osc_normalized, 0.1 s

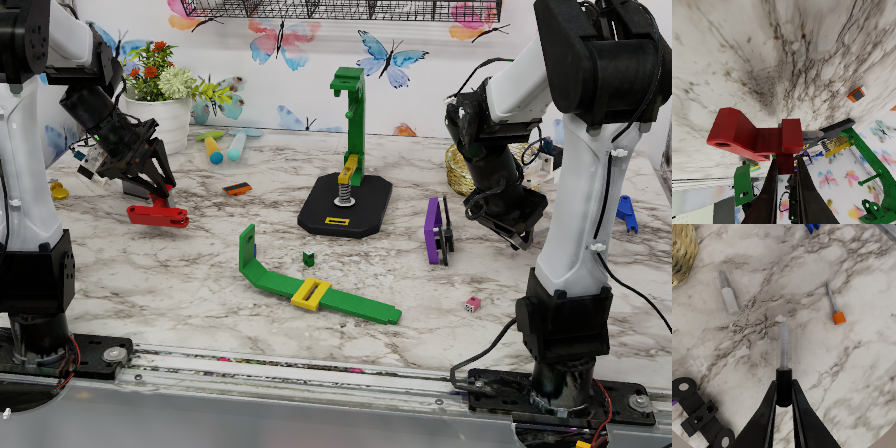R 293 -277 51, 36 -34 -87, -69 -72 0, 15. L 315 255 86, 20 -50 -84, 93 -18 33, 16. Camera -722 -154 617, 87 12 -48, 14 -99 0

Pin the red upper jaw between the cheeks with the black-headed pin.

[0.010, 0.013, 0.019, -0.043, -0.018, 0.049, 1.00, 0.003, -0.015, 0.015, 0.004, -0.052, -0.050, 1.00]
